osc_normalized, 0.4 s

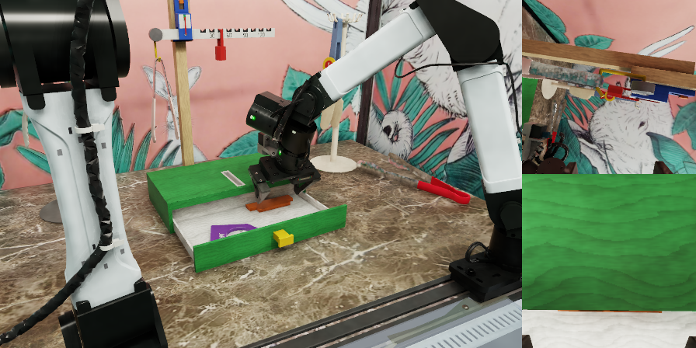R 348 -47 54, 42 2 -91, 6 -100 0, 93. L 437 231 361, 58 -80 -19, 19 -9 98, 48. Camera -320 291 410, 84 -37 -38, -40 -91 0

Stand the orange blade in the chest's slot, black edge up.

[0.005, 0.000, -0.015, 0.000, 0.000, 0.000, -0.99, 0.000, 0.000, 0.000, 0.000, 0.000, 0.000, -0.01]
